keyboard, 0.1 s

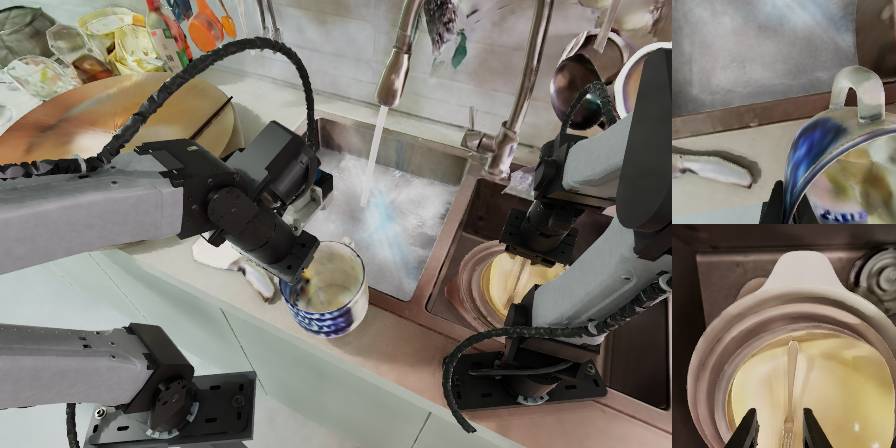R 306 571 396, 11 97 21, 88 0 -48, 31. L -69 468 322, 24 93 29, 81 -3 -59, 8. Camera 722, -3 77 64, 100 3 0

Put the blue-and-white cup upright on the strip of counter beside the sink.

R> d3 f4 w1 x1 L> f1 x8
